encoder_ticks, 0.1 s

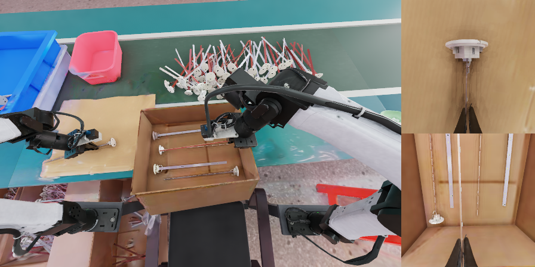R joints 47 112 105 -76 -10 -50, 250 -90 171, -4 22 -97, 99 13 -1, 2. L joints 26 101 54 -47 22 99, 265 459 22, 9 -36 -93, -95 -30 2, 2. Camera 96 1 613, 37 1 -93, 1 -100 -1
2579,3319,3238,1187,1935,1481,2,2338,3201,2659,1508,2298,3173,2

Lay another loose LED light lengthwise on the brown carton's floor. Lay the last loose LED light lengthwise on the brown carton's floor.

2596,3343,3190,1267,1951,1514,0,2338,3201,2659,1508,2299,3173,0
